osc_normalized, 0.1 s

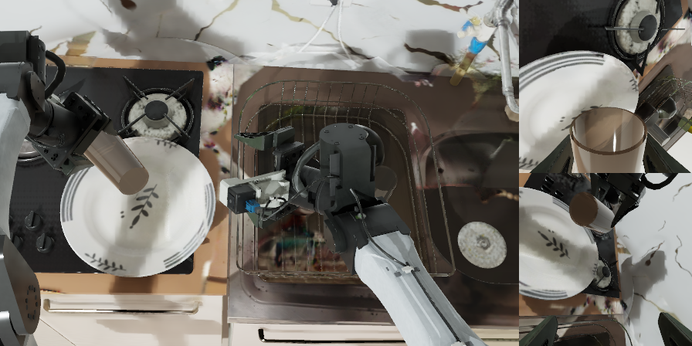R 364 -19 228, 48 79 -39, 65 -2 76, 91. L 423 205 176, 24 -40 -89, 66 -60 45, 61. Camera -14 2 915, 47 -6 -88, -1 -100 7

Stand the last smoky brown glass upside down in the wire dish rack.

[-0.002, 0.001, -0.001, -0.007, -0.002, 0.001, -1.00, 0.011, -0.158, -0.009, -0.104, 0.051, -0.027, 0.05]
